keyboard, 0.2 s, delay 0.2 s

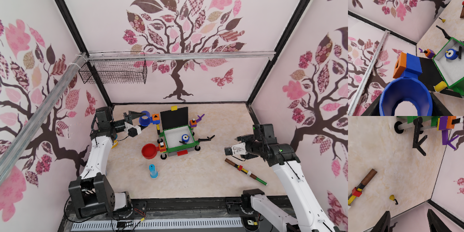R 318 660 364, -16 81 57, -19 -59 78, 54. L -155 578 457, 90 13 41, 7 89 -45, 57. Camera 888, -1 77 64, 100 1 0

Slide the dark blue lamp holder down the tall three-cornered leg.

R> d19 f2 w8 e4 j2 L> a1 f1 w11 i1 q1 x41
